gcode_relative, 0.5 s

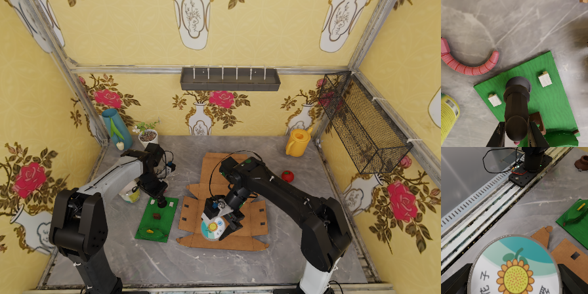R 184 -8 178, -50 58 -64, 76 65 0, 80. L 349 219 86, 4 -3 -100, -57 -82 0, 20. Camera -68 -16 845, 66 -2 -75, -2 -100 1

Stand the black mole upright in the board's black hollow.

T1 G91 G1 X0.0 Y0.0 Z0.0 A0.0 B0.0 C0.0 S39.1
T2 G91 G1 X-2.3 Y-0.7 Z-11.7 A0.2 B0.0 C0.1 S15.9
